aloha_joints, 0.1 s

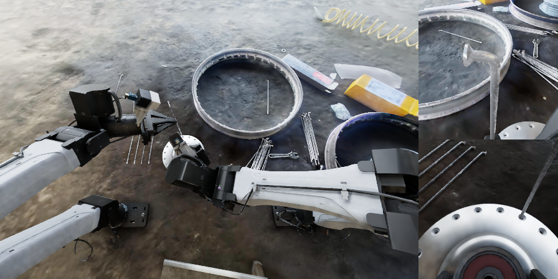R joints 76 100 53 3 32 27, 189 90 84, 65 47 -60, 58 -81 1, 61. L joints -13 66 34 -3 54 28, 257 112 178, 29 -90 -34, -95 -31 2, 2. Camera 26 2 565, 41 0 -91, -1 -100 0
[-0.222, 1.150, 0.593, -0.054, 0.950, 0.495, 0.02, 1.335, 1.750, 0.927, 0.048, 0.554, 0.464, 0.65]

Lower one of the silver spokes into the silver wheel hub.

[-0.223, 1.177, 0.544, 0.024, 0.942, 0.490, 0.00, 1.328, 1.766, 0.924, 0.040, 0.552, 0.469, 0.54]
